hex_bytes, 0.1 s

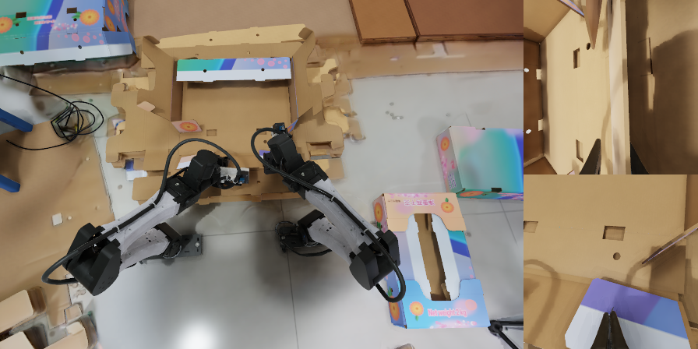R 57 857 400, -25 74 62, 97 15 21, 0. L -84 887 387, 44 62 65, 0 73 -68, 18. Camera 1017, 3 93 36, 100 -3 0

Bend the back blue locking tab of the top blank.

8D58507B37F683282BFFF800800800800800800FFF
